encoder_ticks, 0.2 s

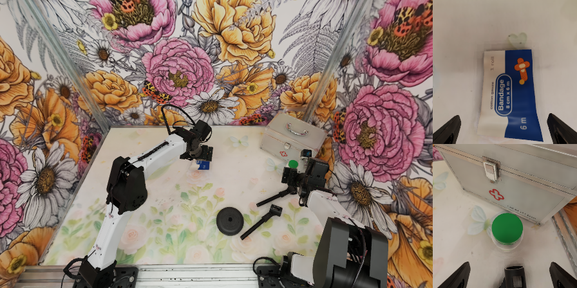R joints -18 78 37 0 -6 -5, 354 -405 112, 74 -14 -66, -19 -98 0, 90. L joints -34 137 123 -56 -10 -26, 468 18 85, 39 -5 -92, -12 -99 0, 96. Camera -68 -61 797, 65 -1 -76, -1 -100 0
1844,2941,2466,2042,1978,1991,90,1656,3611,3446,1413,1930,1752,96

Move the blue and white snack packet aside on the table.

1844,2942,2466,2042,1978,1991,90,1649,3664,3539,1330,1941,1741,96
